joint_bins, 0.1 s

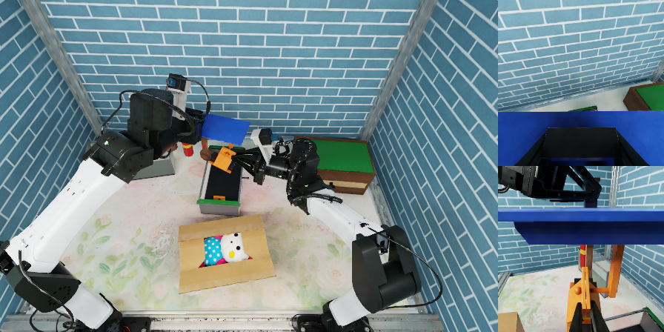R joints 20 87 60 31 -53 2, 359 -30 323, 29 96 2, 96 -29 -1, 6. L joints -36 91 110 -40 -19 -7, 401 81 429, 90 -26 -35, -28 -96 1, 56. Camera -132 -48 875, 64 -2 -77, -1 -100 2

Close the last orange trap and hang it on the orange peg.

127 129 129 129 127 128 0 128 128 128 128 128 128 39
